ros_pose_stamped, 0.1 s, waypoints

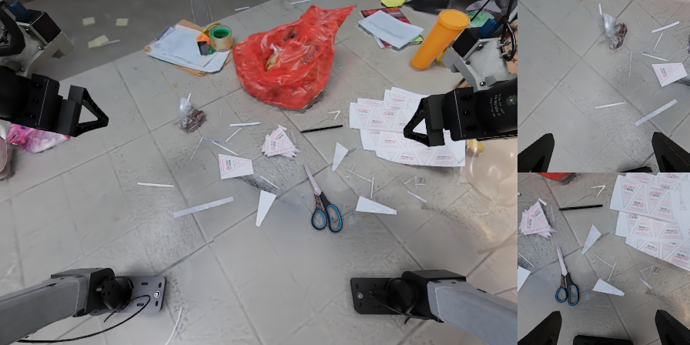R 263 -295 263, 36 3 -93, 11 -99 1, 86. L 284 302 275, 41 -9 -91, -24 -97 -1, 92. Camera 51 -6 552, 42 1 -91, 0 -100 -1
right_pose: {position: {x: 0.2629, y: -0.2952, z: 0.2627}, orientation: {x: -0.981, y: -0.055, z: -0.186, w: 0.006}}
right_gripper: {position: 0.0860}
left_pose: {position: {x: 0.2838, y: 0.3021, z: 0.2752}, orientation: {x: 0.969, y: -0.120, z: 0.215, w: 0.019}}
left_gripper: {position: 0.0922}

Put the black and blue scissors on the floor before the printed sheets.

right_pose: {position: {x: 0.2544, y: -0.2647, z: 0.2304}, orientation: {x: -0.983, y: -0.041, z: -0.177, w: 0.001}}
right_gripper: {position: 0.0854}
left_pose: {position: {x: 0.2912, y: 0.2609, z: 0.2515}, orientation: {x: 0.954, y: -0.219, z: 0.200, w: 0.042}}
